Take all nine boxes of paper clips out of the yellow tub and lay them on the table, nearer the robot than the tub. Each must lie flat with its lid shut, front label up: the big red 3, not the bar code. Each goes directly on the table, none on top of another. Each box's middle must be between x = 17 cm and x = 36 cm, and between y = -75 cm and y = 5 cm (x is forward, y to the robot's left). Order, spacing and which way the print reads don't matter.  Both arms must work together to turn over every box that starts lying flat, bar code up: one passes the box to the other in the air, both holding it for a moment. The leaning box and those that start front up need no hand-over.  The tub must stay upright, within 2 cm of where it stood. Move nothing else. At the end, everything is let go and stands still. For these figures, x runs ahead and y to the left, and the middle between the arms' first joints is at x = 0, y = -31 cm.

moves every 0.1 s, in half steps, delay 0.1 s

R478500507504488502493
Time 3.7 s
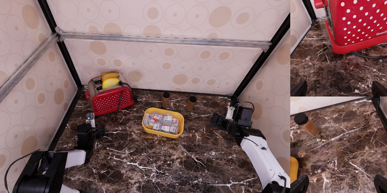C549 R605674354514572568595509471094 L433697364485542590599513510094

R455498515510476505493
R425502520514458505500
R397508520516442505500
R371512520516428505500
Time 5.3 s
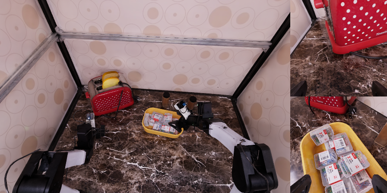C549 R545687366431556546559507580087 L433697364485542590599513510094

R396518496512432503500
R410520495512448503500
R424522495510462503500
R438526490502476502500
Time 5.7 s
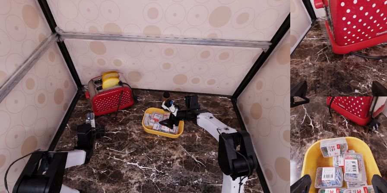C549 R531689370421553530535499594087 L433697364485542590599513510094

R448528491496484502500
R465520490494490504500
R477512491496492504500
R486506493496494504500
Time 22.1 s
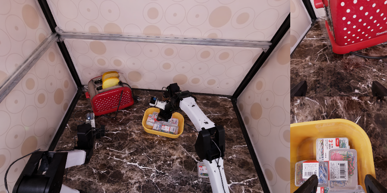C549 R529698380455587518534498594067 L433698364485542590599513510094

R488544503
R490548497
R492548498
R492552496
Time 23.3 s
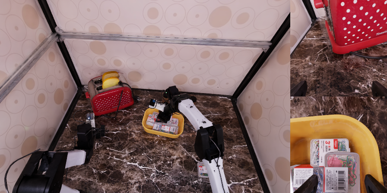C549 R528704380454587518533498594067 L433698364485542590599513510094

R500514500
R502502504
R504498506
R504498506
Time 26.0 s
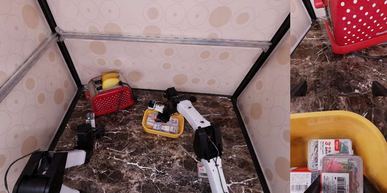C549 R527706380454588516532499595048 L433698364485542590599513510094

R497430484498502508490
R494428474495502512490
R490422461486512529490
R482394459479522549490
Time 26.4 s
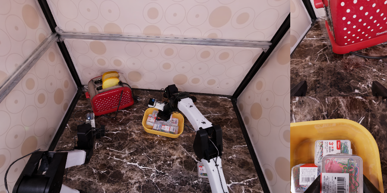C549 R527701379454588515532501595048 L433698364485542590599513510094

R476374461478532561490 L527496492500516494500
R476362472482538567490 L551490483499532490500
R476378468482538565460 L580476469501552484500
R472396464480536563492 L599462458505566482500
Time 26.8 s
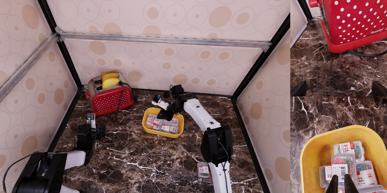C549 R527692372438578513544520587005 L436697363492543590599510504094

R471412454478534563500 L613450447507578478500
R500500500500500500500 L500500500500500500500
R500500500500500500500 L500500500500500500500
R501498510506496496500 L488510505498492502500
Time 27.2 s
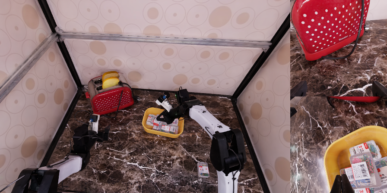C549 R525687367428568515550535579000 L445692359515540591598504483094

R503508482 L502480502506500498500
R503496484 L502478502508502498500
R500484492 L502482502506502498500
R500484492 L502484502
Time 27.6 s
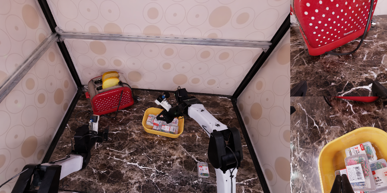C549 R525690368429569514550535579000 L444694359512541590599505485094

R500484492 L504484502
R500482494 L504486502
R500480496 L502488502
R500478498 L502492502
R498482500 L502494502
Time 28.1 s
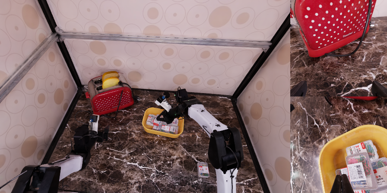C549 R525689367429569514550535579000 L445693359513540591599504484094

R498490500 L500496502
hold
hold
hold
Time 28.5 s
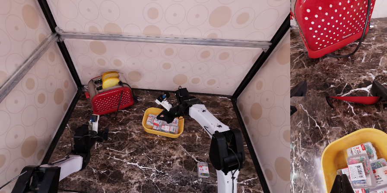C549 R525687367429569515550534580000 L445692359513539591599504484094

R510510493495498488540
R521518483492496473540
R533518482497488456540
R541522486501480442533
R541528488506472432525
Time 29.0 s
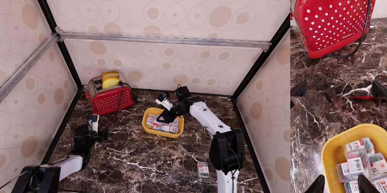C549 R528685366435575515552529581055 L445692359513539591599504484094

R539544482506468426509
R529554482504468432500
R525554487504470440500
R512558503503478458500
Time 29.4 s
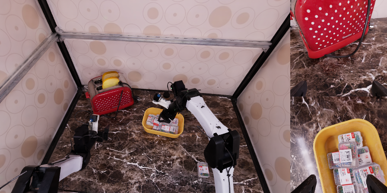C549 R530682367456588516546507588072 L445692359513539591599504484094

R501562510502484472500
R496570508497490480500
R490574507495492486500
R492560508495494488500
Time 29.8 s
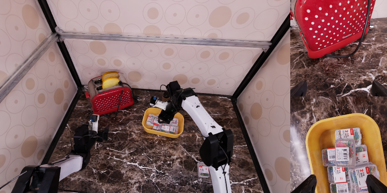C549 R530686368464592516541500591072 L445692359513539591599504484094

R494548506497496490500
R498538504497496490500
R498532504498496492500
R498532502498496492500
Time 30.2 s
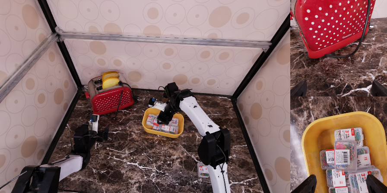C549 R530689369465593515540501592072 L445692359513539591599504484094

R498532502496496492500
R498530500496496492500
R500522500496498494500
R504510496
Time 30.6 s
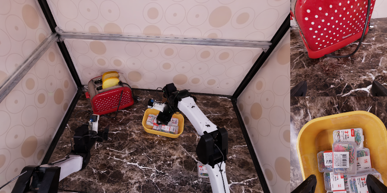C549 R529692369467593514539500592072 L445692359513539591599504484094

R504498498
R502494498
R502494498
R502494500
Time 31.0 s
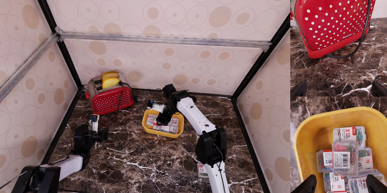C549 R529694369469594513538500592072 L445692359513539591599504484094

R500494500
R500494500
hold
hold
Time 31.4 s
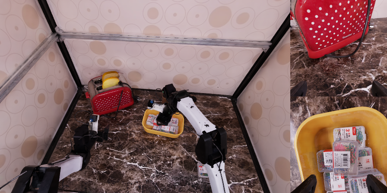C549 R529693369469594513538500592072 L445692359513539591599504484094

R493514512502498502500
R485528523504496502500
R485530523504496502500
R483544521
R483548513
R483540511
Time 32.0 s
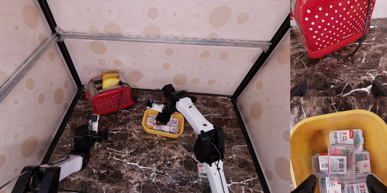C549 R528696372468594514538499593072 L445692360513539591599504484094

R486540507
R488538505
R490542501
R494546498
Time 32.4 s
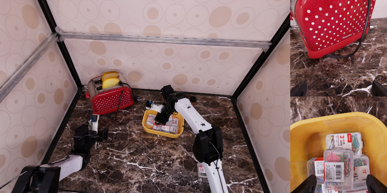C549 R527698373468593516537497593072 L445692360513539591599504484094

R494548496
R494544496
R494538498
R494534496
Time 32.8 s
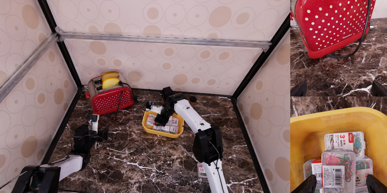C549 R527702373468593515537498593072 L445692360513539591599504484094

R494526496
R494524496
R494520496
R494522494
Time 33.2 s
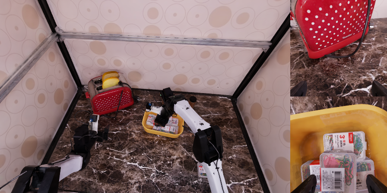C549 R527703373468593515537498593072 L445692360513539591599504484094

R494520494
R496516496
R496508498
R498506498
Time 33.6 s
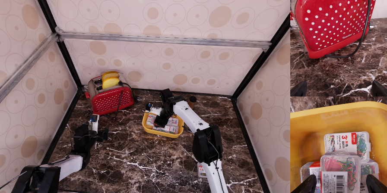C549 R526705373468594515537498593072 L445692360513539591599504484094

hold
hold
hold
hold
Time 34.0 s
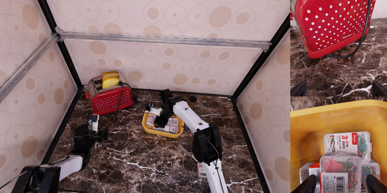C549 R526706373468594514537498593072 L445692360513539591599504484094

R500500500500500500460
R500500500500500500460
R500500500500500500460
R500500500500500500460
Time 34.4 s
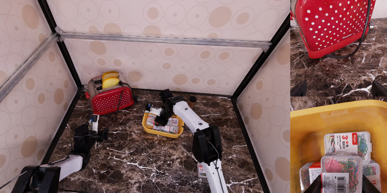C549 R526706373468594514537498593048 L445692360513539591599504484094

R500500500500500500460
R500500500500500500460
R500488494496500498490
R501476488494500498490
R501456488
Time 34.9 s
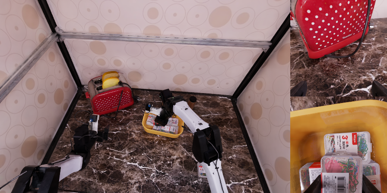C549 R526706373468594514537499593048 L445692360513539591599504484094

R501440488
R497420484497502510490
R493410480497504518490
R490402471488516537490
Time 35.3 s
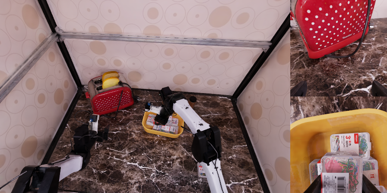C549 R526701371467594511536502593048 L445692360513539591599504484094

R485378475483528555490
R483364475480538567490 L525494489500514496500
R487356485482544571490 L547488479500530492500
R487370481482544571490 L576474463503550486500
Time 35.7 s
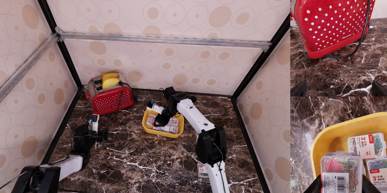C549 R524695364450587503544523587048 L446691359515538591598504482094

R479382475484542569490 L597466448503566484500
R478394465482542569490 L610460436505578482500
R478394463480542569490 L617458427507584482500
R482392467482542569490 L619452425509588485500
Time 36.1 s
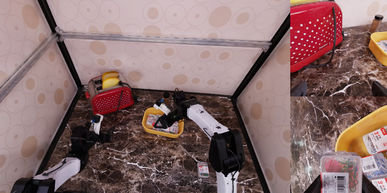C549 R523688355429571503552550569048 L458683354543531585590497456094

R484388471484542567490 L619444423513590485500
R487388475486544567490 L621438425519590485500
R487388477486546565490 L623440421521592483500
R489386481488548569490 L625452421521592483500
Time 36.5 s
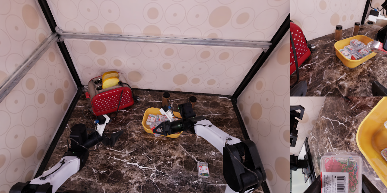C549 R521685344415551509550574545048 L473674346574520564566494425094

R489380485488552571490 L623462425523590483500
R487374481487554577490 L618470429523586483500
R485364479489554581490 L614472431521584483500
R489366481491552576490 L598478440517572485500
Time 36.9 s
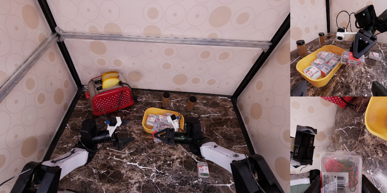C549 R520682335408531524535592516048 L492669337596508528529497404094

R495368486492548572490 L583482447513562487500
R498384492495538558490 L561494458505546490500
R500404494495528546490 L548502467498534494500
R506418504502520532490 L528506476496522498500
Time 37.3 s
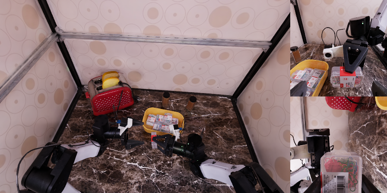C549 R517677327408514537514599496048 L505666332600501500500502400094

R509426513509516523490 L515506483496514500500
R511430517515514517490 L507506486496508500500
R509432517519512515490 L505510488496506502500
R509436515519510513490 L505512490496506502500
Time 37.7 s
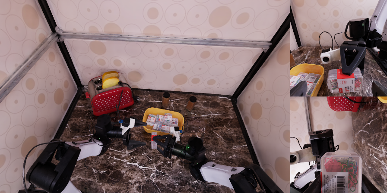C549 R517675326409511539507599490048 L507665330600500496496502400094

R509438513519510511490 L505512490496506502500
R507446510519508509490 L505512490496506502500
R506462508514506507490 L502510494
R502482508508504504490 L500506496
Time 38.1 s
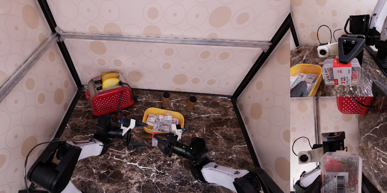C549 R517669327410504543503600496048 L508666329600500493493501400094

R502496506 L500504498
hold
R500504502
R498506502
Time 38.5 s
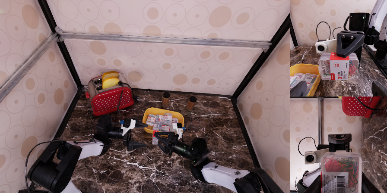C549 R518667327410501544501600499048 L508666329600500493493501400094

R498506502
R500506502
R500504502
R498506502
R498504502
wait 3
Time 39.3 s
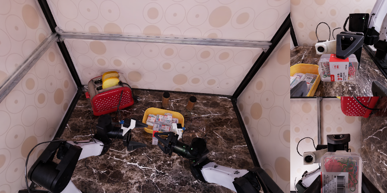C549 R517667328410502544501600499048 L508666329600500492492501400094

hold
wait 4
L514506505498498502500
L530510508496498504500
L541510511
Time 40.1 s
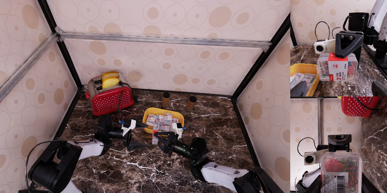C549 R517667328410501544501600499048 L509667328600501491491499400094

L543502517
L539494516504494500500
L535490512506492498500
L534488506506494498500
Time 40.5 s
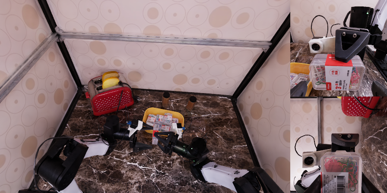C549 R517667328410501544501600499048 L515670328600503491491495401094

L534488504506494498500
L523486509506494498500
L513486513506494496500
L505486516506494496500
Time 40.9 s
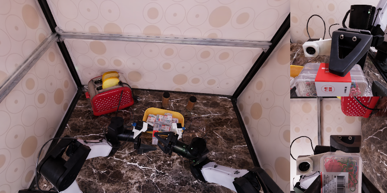C549 R517667328410502544501600499048 L520670326600503491491495401094

L503486514506494496500
L503484514508496496500
L501484512508496496500
L501484510506498496500
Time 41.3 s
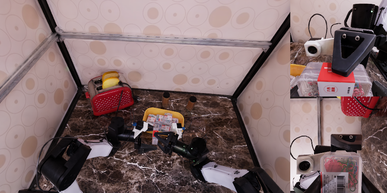C549 R517667328410502544501600499048 L520670327600503492492495400094

L502488506504498496500
L502492504
L500494502
hold
